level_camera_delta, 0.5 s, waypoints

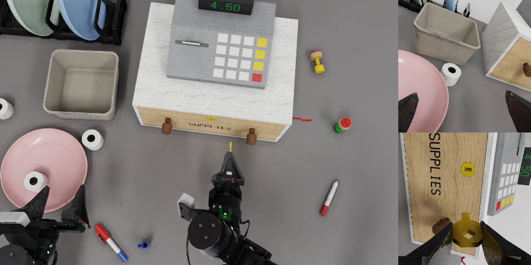R 76 763 160, 11 29 95, -2 -96 29, 28. L -260 781 98, 19 35 92, 92 -40 -4, 86. Camera 907, 2 96 28, 100 -2 0

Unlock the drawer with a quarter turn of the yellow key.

R463523512528502502472 L500500500
